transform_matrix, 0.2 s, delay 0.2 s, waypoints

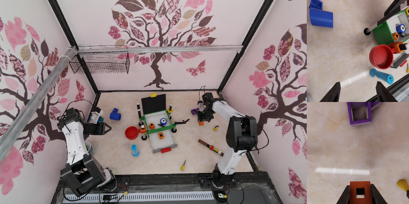R 372 -292 79, 15 4 -99, 8 -100 -3, 34. L 252 335 205, 40 -46 -79, -24 -89 40, 54. Camera -125 60 888, 64 -1 -77, -3 -100 -1
right matrix: 0.986 0.080 0.147 0.372 0.075 -0.996 0.037 -0.292 0.150 -0.026 -0.988 0.079; gripper: 0.034
left matrix: 0.884 -0.240 0.400 0.252 -0.030 -0.885 -0.464 0.335 0.466 0.398 -0.790 0.205; gripper: 0.054

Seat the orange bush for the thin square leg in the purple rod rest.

right matrix: 0.892 0.114 0.438 0.407 0.088 -0.993 0.079 -0.293 0.444 -0.032 -0.896 0.112; gripper: 0.000
left matrix: 0.885 -0.244 0.396 0.252 -0.034 -0.884 -0.467 0.335 0.464 0.400 -0.790 0.205
